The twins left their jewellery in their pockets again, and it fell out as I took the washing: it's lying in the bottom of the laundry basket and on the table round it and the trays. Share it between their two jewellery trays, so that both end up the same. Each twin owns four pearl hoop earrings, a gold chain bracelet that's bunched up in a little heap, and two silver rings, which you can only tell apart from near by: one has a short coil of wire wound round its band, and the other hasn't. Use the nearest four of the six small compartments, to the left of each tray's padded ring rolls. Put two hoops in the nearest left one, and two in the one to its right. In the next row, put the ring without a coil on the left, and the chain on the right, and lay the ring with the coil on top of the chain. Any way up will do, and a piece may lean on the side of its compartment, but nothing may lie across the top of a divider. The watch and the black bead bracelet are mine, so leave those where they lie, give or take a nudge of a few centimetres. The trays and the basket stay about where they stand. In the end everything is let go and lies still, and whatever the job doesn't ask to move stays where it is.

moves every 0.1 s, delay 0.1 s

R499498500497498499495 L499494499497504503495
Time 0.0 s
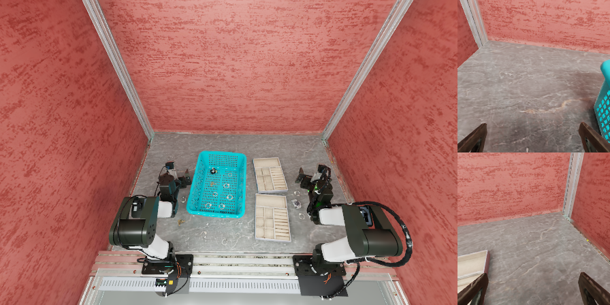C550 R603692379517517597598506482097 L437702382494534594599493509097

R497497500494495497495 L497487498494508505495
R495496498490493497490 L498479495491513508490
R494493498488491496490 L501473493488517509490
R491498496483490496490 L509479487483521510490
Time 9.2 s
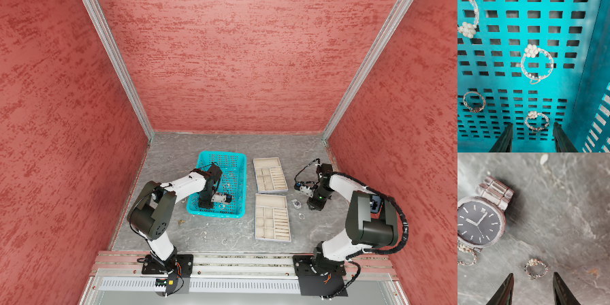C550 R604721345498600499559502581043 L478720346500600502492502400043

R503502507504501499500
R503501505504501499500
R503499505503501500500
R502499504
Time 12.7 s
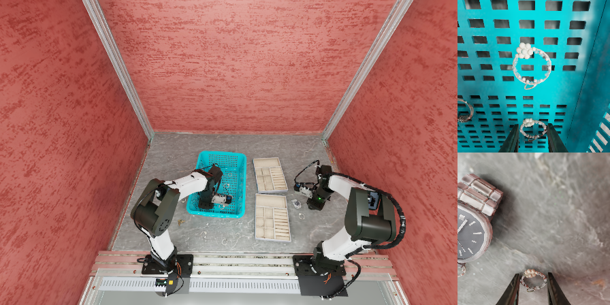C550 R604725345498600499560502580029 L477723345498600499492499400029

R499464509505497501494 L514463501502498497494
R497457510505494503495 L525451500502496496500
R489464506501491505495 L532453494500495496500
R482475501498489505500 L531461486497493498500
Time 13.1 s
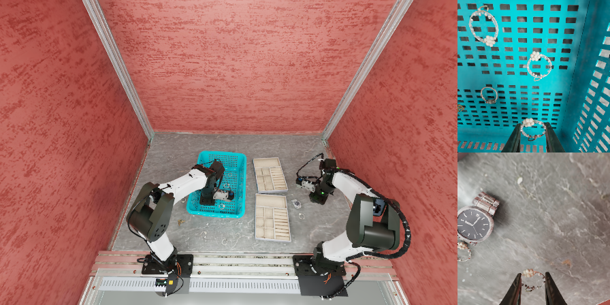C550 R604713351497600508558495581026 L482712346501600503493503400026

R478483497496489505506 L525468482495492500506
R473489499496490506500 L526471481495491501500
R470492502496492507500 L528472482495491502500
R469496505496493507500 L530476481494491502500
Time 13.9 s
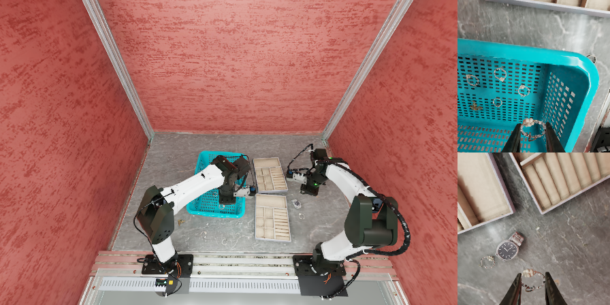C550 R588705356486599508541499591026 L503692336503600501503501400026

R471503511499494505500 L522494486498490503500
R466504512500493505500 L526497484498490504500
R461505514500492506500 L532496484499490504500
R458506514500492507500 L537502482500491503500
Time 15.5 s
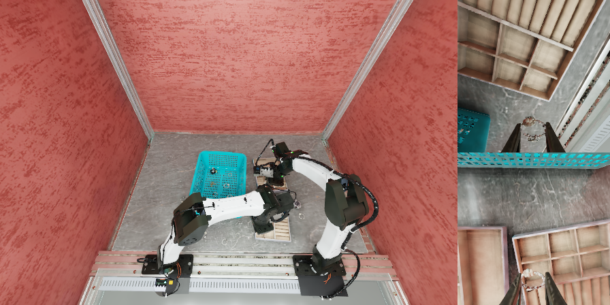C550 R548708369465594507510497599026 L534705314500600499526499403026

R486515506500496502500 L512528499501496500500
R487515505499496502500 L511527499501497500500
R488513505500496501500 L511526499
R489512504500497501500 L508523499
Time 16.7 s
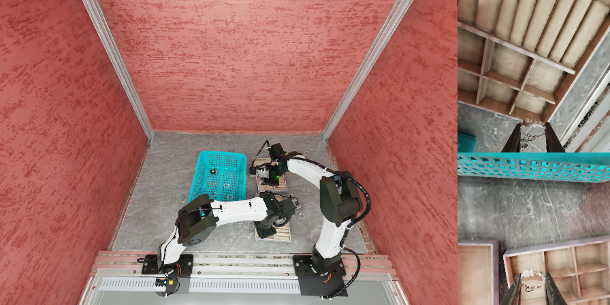C550 R544712372463593508506494600026 L538712313503600500530499404026

R501515495496500499500 L502515501
R501516496496500499500 L501512501
R501514496496500499500 L501506501
R500509497
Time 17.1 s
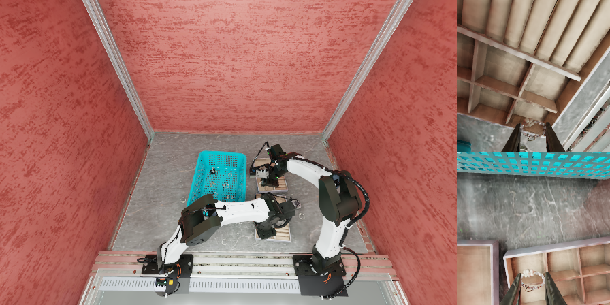C550 R544714371464593506506496600026 L538716312501600499530499405026

R499502499
R499499500
hold
hold
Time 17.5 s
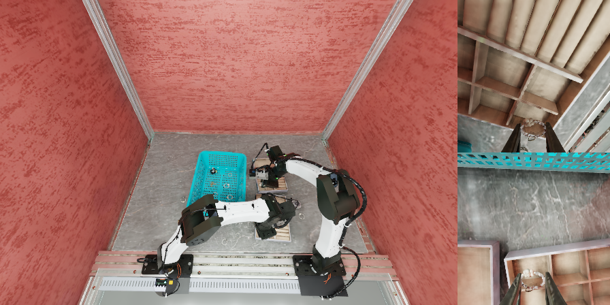C550 R544716370464593504506498600026 L538716313501600500530500405026

R500503499499500500500 L499502500
R500507499498500499500 L499505499499501501500
R501511498497500499500 L498507499
R501514497496500498500 L498508499
R501511497497500499514 L498508499499501502514
R500508498498500499505 L498507499499501502505
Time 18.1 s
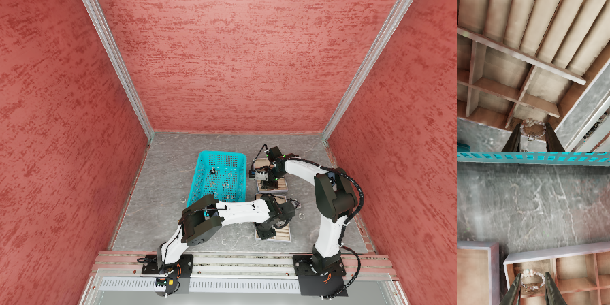C550 R544719370465594501506501600028 L538718313500600500530500405029

R500505498 L498506499
R501506497498500499495 L499503499499500501495
R500485501504500501500 L502485501501500496500
R498463505510500503500 L505469502502501492500
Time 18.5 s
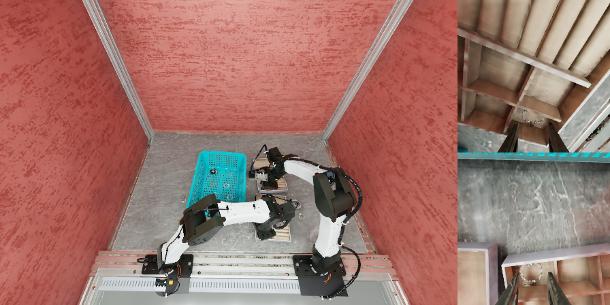C550 R544720370465594501506501600031 L538719313499600499530500405031

R494452507510501502500 L492456501504498491500
R490443508509503501500 L479444501505496492500
R487453506504503499500 L467445499506494492500
R488467502500503497500 L462453499505493494500
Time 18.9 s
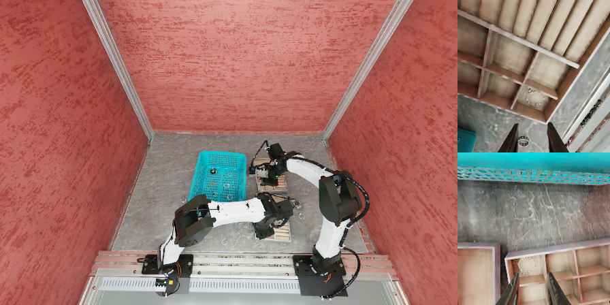C550 R542710372462592507507495600031 L535710312505600503531501405031

R491479497497502495500 L458465497504493496500
R497488496496502495500 L469476499503494497500
R495488497497502495511 L469477500504494496511
R493486497497503495511 L466475502504493495511
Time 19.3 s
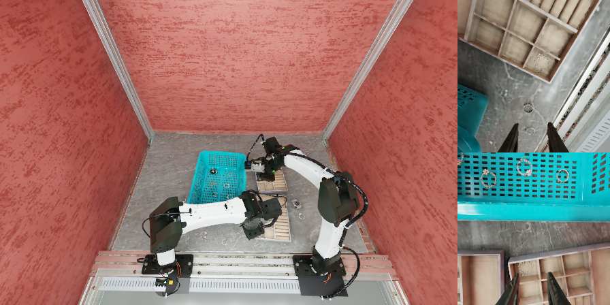C550 R537702372463593507508495600033 L524700311509599507536503407033

R489480498498503495507 L460472502505492494506
R492482499499502495500 L470474504505493494500
R492483498499502495500 L469478509506494494500
R491485498498503495500 L465484514506494494500
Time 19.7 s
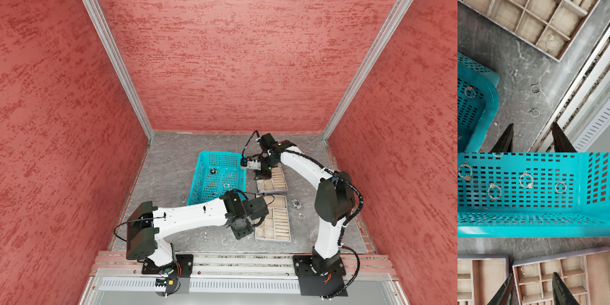C550 R533697372464593506508497600041 L514694310513599511542505409041

R487483498498503495500 L458485518507494493500
R483483498499503495500 L458483520507494490500
R483485497499503494500 L461484519507495489500
R484487497498503494500 L462489518506495490500
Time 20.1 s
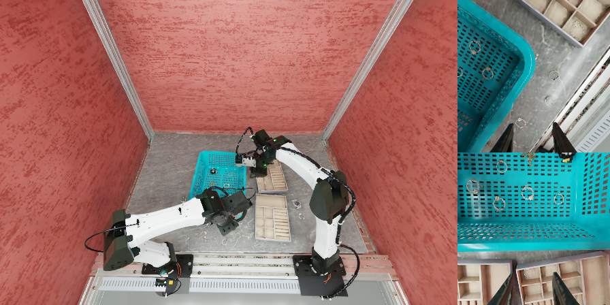C550 R527692372466594506509497600041 L500691315516597517550507414041

R485492498498503494500 L464491518506496491500
R486495499499504494500 L466492518506497491500
R486496498499504494500 L466491519507497490500
R491497499499503495500 L478492513506500492500
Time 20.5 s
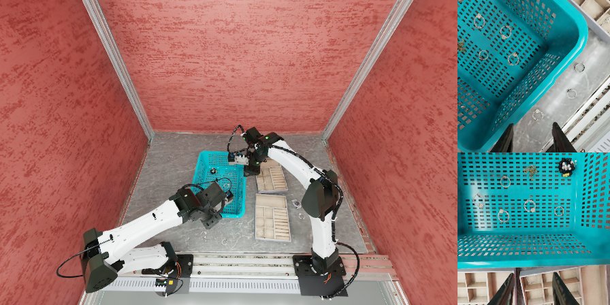C550 R520689372468595504510499600041 L485689322520595524560508420041

R490500500500503495500 L478492513506501492500
R490503500500503495500 L477492514506501492500
R486505500500503495500 L468493518507498491500
R489504500501502495500 L478492513507501492500
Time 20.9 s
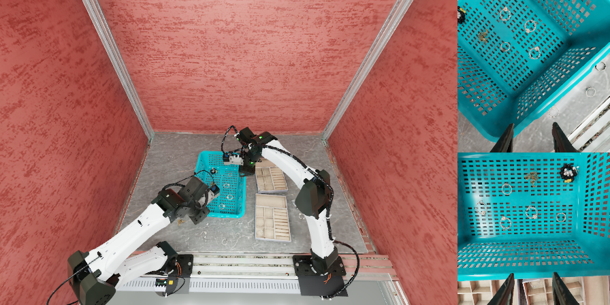C550 R515690371470595503511500599041 L474689327523593530566508426041

R489507502502503496500 L481491513508503492500
R489509504502503496500 L479492515508503492500
R485512507503503497500 L471492519509500491500
R487509507503502497500 L481491514509503493500
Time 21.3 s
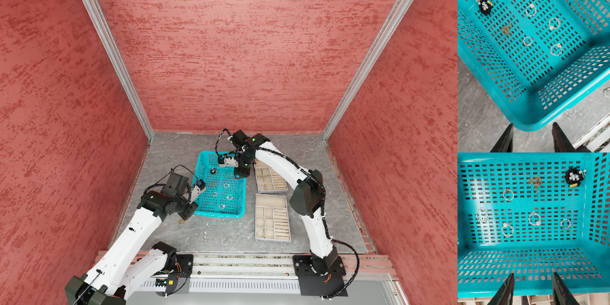C550 R510693371473596503512501599041 L463688331524590535573507432041

R488512506503502497500 L485496516509505493500
R487512507504502497500 L485501519509505492500
R486515507504502497500 L475506524509501492500
R487512507504502498500 L483502521510503493500
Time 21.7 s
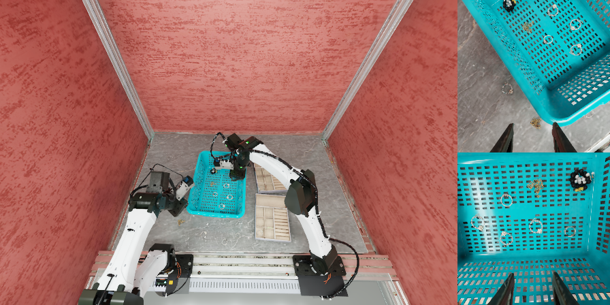C550 R506698371475597502513501599041 L453690336526588540577505437041

R488514507504502498500 L489507523511505493500
R488515509504502498500 L491512526512504494500
R487518509504502498500 L487516529513501494500
R490516508504502498500 L490510526513501495500
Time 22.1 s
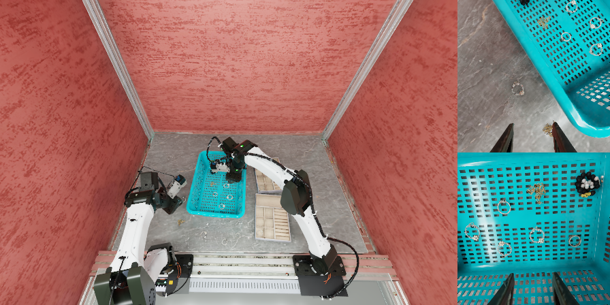C550 R503704371477597502514501599041 L446697341530586541580502440041

R491516508504502498500 L495512528514500495500
R491516509504502498500 L500516530514499494500
R492521508503502497500 L501523530513497494500
R494520507502501497500 L501515527512496494500
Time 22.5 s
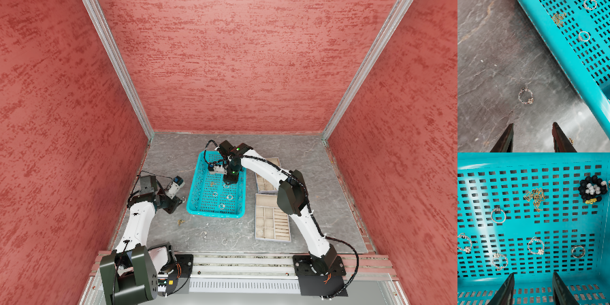C550 R500709372477597503515501599041 L444707346532583545582501442041

R494516507502501497500 L501508526513496496500
R495511507503501498500 L502503526513497497500
R495508507503501499500 L503506521511498497500
R496507506503500498500 L504506518509499498500
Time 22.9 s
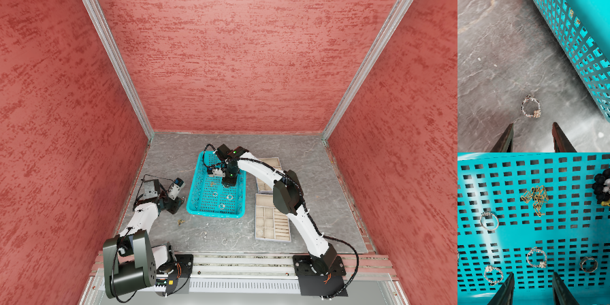C550 R499716372480598501515502599041 L443715350531581550585500447041

R497508505502500498500 L503503516509499499500
R497508505502500498500 L502500516509499499500
R498506505502500498500 L501499514508499500500
R498505504503500499500 L500498512507500500500
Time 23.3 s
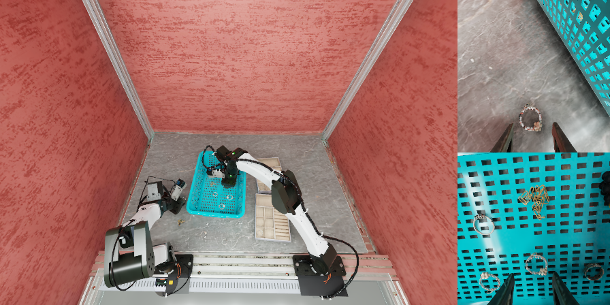C550 R499719372481598500515503599041 L444719352531579552586500448041

R498505504503499499500 L501498510506500500500
R499507503 L500499508505500499500
R501508501 L501499507505501499500
R501507500 L501497506505501499500
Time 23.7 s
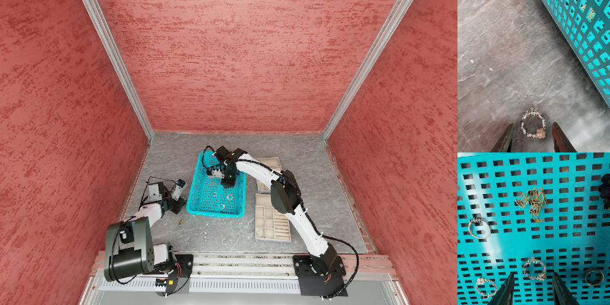C550 R498720373480598501515503599042 L444721353531579553586501449041

R501504501 L501495506505501499500
R500500502 L501493506505501499500
R500500502 L501493506505501499500
L501494505505501499500
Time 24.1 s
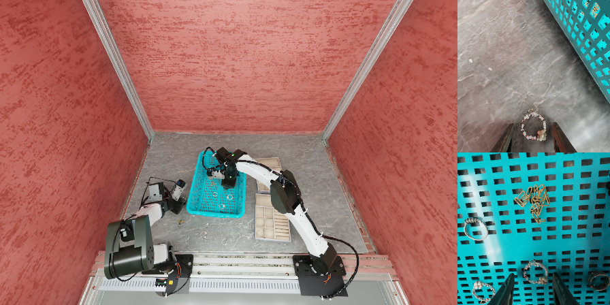C550 R498722372480598500515503599042 L444722353531579554586501449041

L501494505505501499500
L502494504504501499500
L503494504503502499500
L502495503
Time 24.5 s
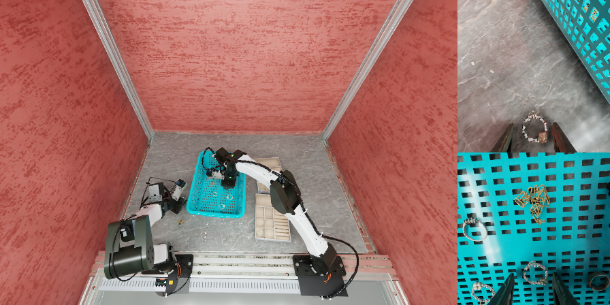C550 R498722372481598501515502599042 L444721354531577555586502449041

L501496502
L500496502
L500497502
L499498502
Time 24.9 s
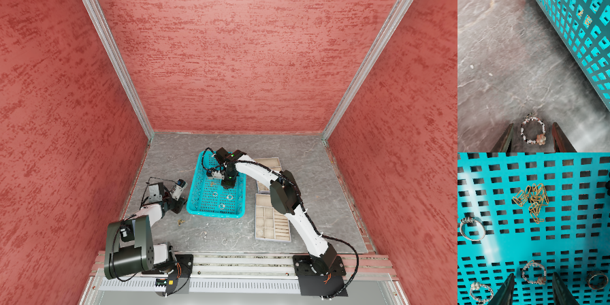C550 R498722373482598502515501599042 L445721354532576556585502448041

L499498501
L499498501
hold
hold
hold
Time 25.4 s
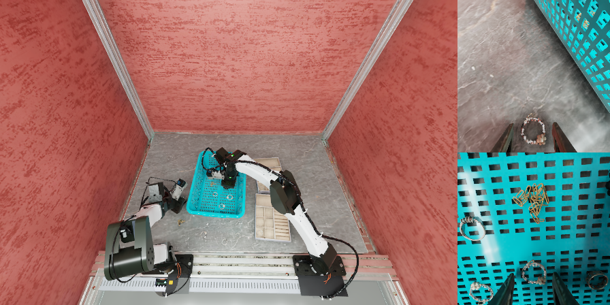C550 R498722373482598502515501599042 L445720354532576556585502448041

hold
R500503499499500500500 L500502500499499500500
R501507499498500499500 L500504499498499499500
R502513498497500498500 L501507497497499499500
R503518497496500497500 L501510496495499498500
R503524496495500497500 L502513495494499498500
R504526495495500496500 L502514495494500498500
R503522496495500497495 L502510496495500498495
R503523496495500497495 L502508497496500498495
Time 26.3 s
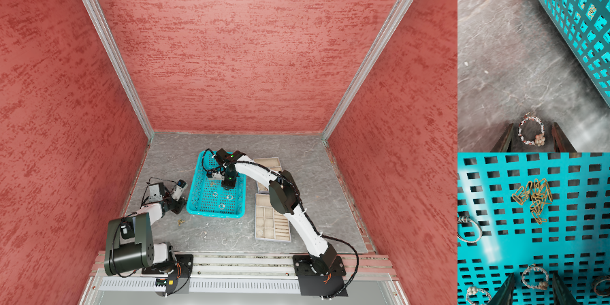C550 R499724372483599501515502599041 L445723354533578554585500448041

R504523496495500496490 L502508496496499498490
R504524497496500496490 L502509495496499498490
R502500500499500499490 L500494499499499500490
R500476503502500502491 L499479503502499501493
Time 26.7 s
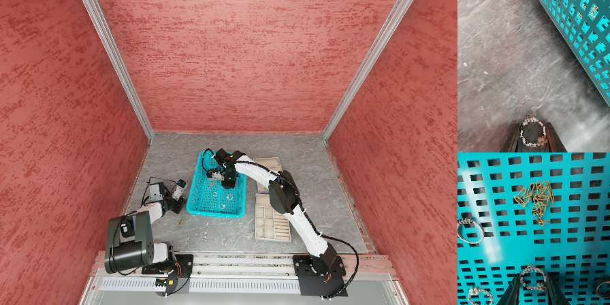C550 R498724372482598500514503599029 L445723354533578553585500447028

R504463501502499503494 L496462500503503501495
R506450500503498505495 L494451495502506502500
R508441498504497506495 L498447480497509502500
R508435498505497508495 L505448467493512502506
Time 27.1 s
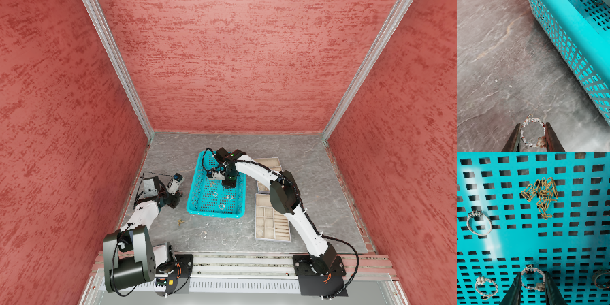C550 R499720371483598500512503599026 L442708357532574560584507446027

R513437497504497508505 L520455455489514502500
R517444496502497508500 L531461449487515503500
R519456496500497506500 L540477450485513502500
R518464495499497505500 L541488455485511502500
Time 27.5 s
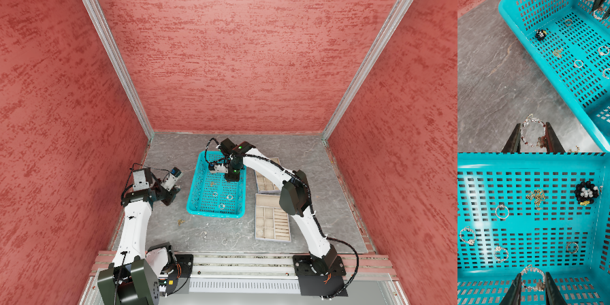C550 R502703371475597504509498600026 L447687350536574556576512436027

R515468495499497505500 L535496461485506502500
R511474494499497504500 L521501472487501501500
R512473494500497505500 L521500479491500502500
R514471495500497506500 L526500482493501503500
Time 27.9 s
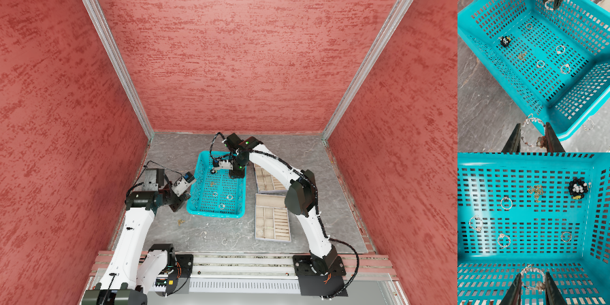C550 R506697371473596504507498600026 L460682339542579545566508425027

R517469495500498506500 L535498482495504503500
R513471498501498506500 L523498489497501503500
R514474497501498506500 L521501492497499503500
R514478497501497507500 L525504493497499504500
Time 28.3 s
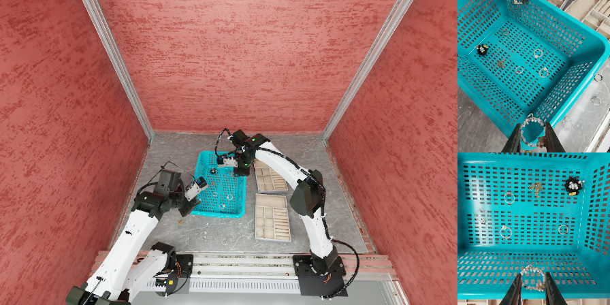C550 R510691371470595504505498600026 L471681333545581538558506419027

R517478498501497507500 L535504490497503504500
R512478501503498507500 L526502497498500504500
R512479502504498508500 L525501500499498503500
R513483499503497508500 L529502500500499503500
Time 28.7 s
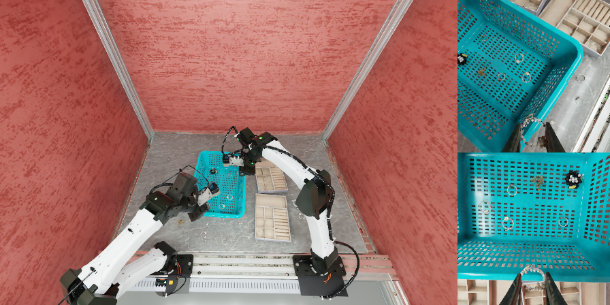C550 R515689371468595503503498600026 L482682328545584531550505413027

R517485499502496508500 L537503496500503504500
R513484502503497508500 L529500499
R513486502503497508500 L530501501501500502500
R513489500503497508500 L533502499501501502500
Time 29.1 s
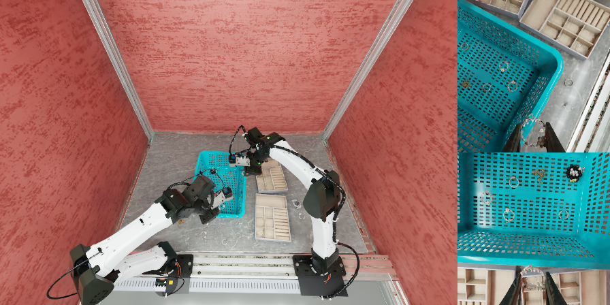C550 R521689370465593502501499600026 L492683324544586525543504410027

R516492499503497508500 L540504496501504503500
R512490501503497508500 L532503498501502502500
R511491503504497508500 L532505499501502502500
R511493503504496509500 L535506498501502502500
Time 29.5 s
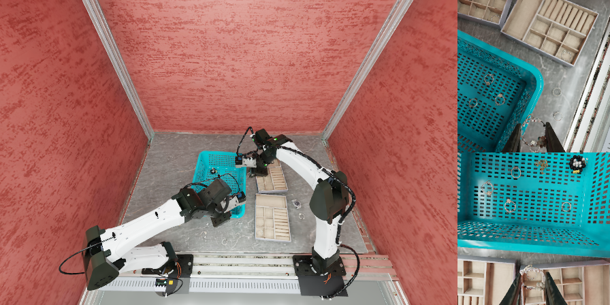C550 R527690370462592501500499600026 L503684321544588520535503406027

R515498501503496508500 L542508496501505502500
R511495502503497508500 L534507497501503502500
R509496502504497508500 L533509497501503502500
R508497502504497508500 L535512496501505501500
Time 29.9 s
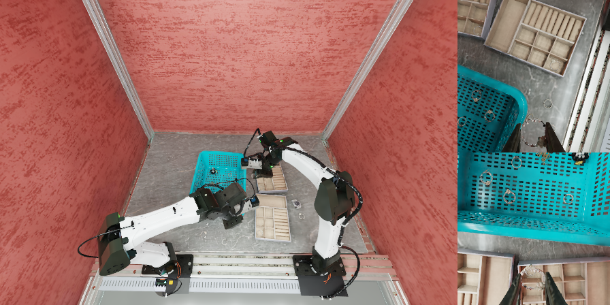C550 R532694370459591500498499600026 L514687318543589515528503404027

R511501501504497508500 L541516494501507502500
R509498503504497507500 L534516496501506502500
R508499504504497507500 L534517497501506502500
R506500504504497508500 L535519496501507501500
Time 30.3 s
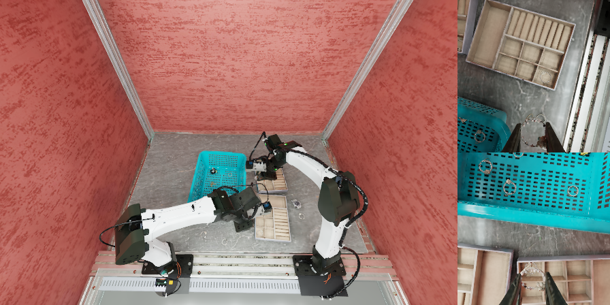C550 R536698370456590500496498600026 L525691316541591511520502402026

R508504502504497508500 L540523494500509501500
R507501502503498507500 L533521494500508501500
R506504503503498507500 L533523494500507501500
R505508504502498507500 L534524495500506501500
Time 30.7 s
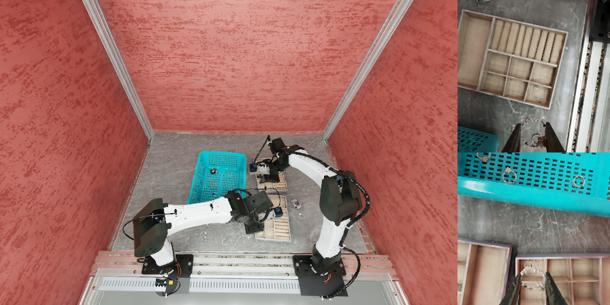C550 R540704370454589499494498600026 L534697314540591506512501401026

R506514502500498506500 L537526494500506501500
R505513502499498505500 L531526495500506502500
R503513503500498505500 L523524495501504502500
R502514502499499504500 L518521497501503502500
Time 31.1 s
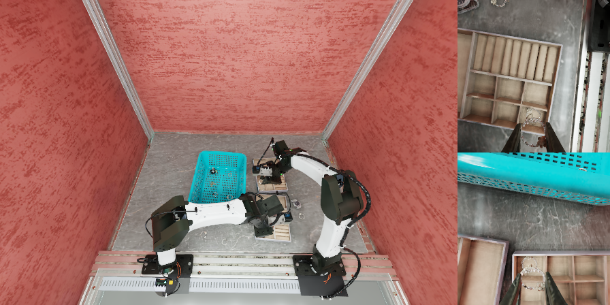C550 R543707370451587500493496600026 L544704312539592503506500400026

R502515500498499504500 L515520498501503502500
R501512500498500504500 L513520498
R501510500498500504500 L511518498
R501508500498500503500 L509517497
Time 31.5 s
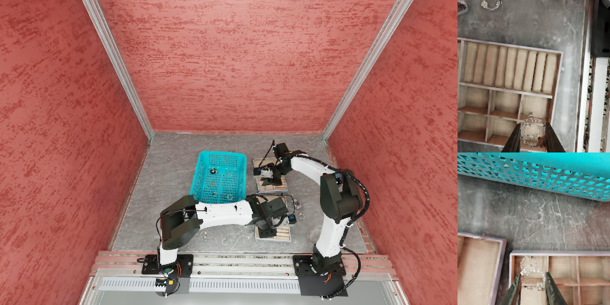C550 R544711370450587499492496600026 L548708312538592502504500400026

R500509500498500503500 L506516498
R499510500498501502500 L503516499501500502500
R499511499497501502500 L501518500
R499509499497501502500 L499519499500499503500
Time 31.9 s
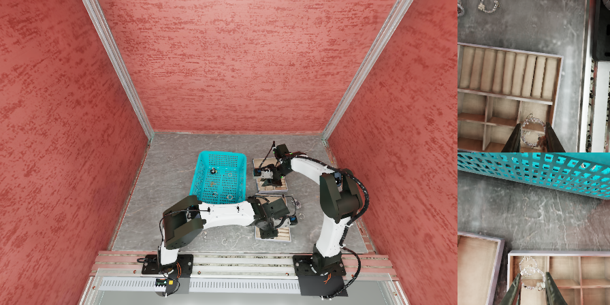C550 R544713370450587500491495600026 L549710312539592502504501400026

R499507499497501502500 L498519499500499504500
R499505499497501502500 L497518498500499504500
R499504499497501502500 L496517498500499504500
R499504498497501502500 L496517498500499504500
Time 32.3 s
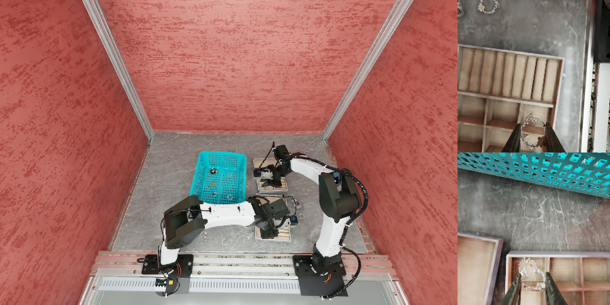C550 R544714370450587500491495599026 L550710312539592502504501400026

R499504498497501502500 L496517498500499504500
R499503498497501502500 L495515498500500504500
R499501499 L496511499501500503500
R500500499 L498504500
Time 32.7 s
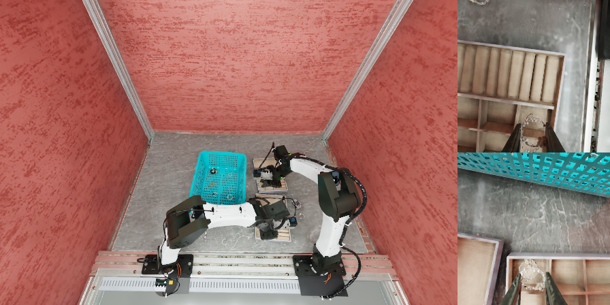C550 R544715370449586499491497600026 L549714312537593501503500400026

hold
hold
hold
hold
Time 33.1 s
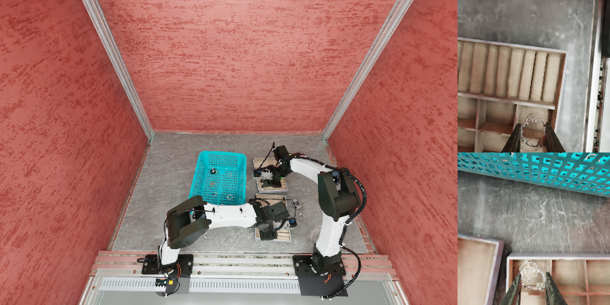C550 R544715370448586498492497600026 L549714312536593503503501400026

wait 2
R502500500 L499505499499500501500
R505500500499501499500 L498509499499500502500
R504500500 L498513499498500503500
R503500500 L498515499498500504500
L498513499498500504514
